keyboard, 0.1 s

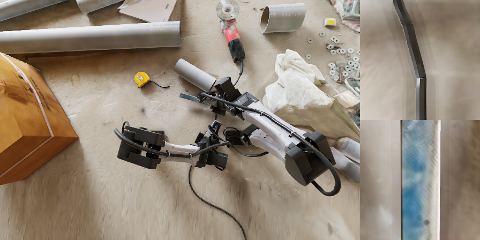R 76 808 172, -39 90 18, 30 -6 95, 24. L 68 830 35, 28 78 56, 89 1 -46, 7. Camera 849, -10 99 12, 100 10 0

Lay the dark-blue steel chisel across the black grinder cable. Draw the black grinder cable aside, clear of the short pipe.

R> f1 x24 L> d1 r1 w1 i1 x7
